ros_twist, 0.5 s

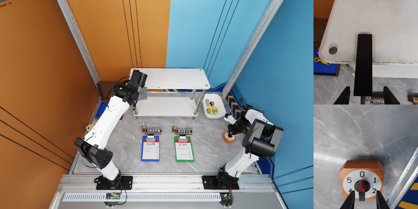R 288 -462 57, 3 -2 -100, 25 -97 3, 30. L 394 168 344, 75 2 -66, 2 -100 -1, 47. Camera -143 75 863, 65 -1 -76, -1 -100 1

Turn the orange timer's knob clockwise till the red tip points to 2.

right_twist: {linear: {x: -0.001, y: 0.001, z: 0.001}, angular: {x: -0.01, y: -0.01, z: 0.00}}
right_gripper: {position: 0.030}
left_twist: {linear: {x: -0.109, y: 0.025, z: 0.013}, angular: {x: -0.05, y: 0.02, z: 0.06}}
left_gripper: {position: 0.048}
